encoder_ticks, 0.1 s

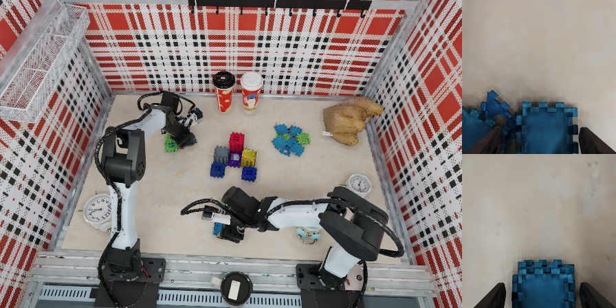R joints 62 94 42 -6 -13 -18, 138 34 24, 5 56 -83, 99 -11 -1, 64. L joints -8 130 99 -39 15 40, 501 191 22, 29 -30 -91, -77 -64 -4, 65. Camera -169 -8 942, 54 2 -84, 4 -100 0
2748,3120,2525,1982,1903,1840,64,1961,3526,3175,1605,2215,2508,65

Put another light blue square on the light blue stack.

2731,3074,2559,1905,1895,1824,65,1962,3529,3175,1597,2216,2511,65
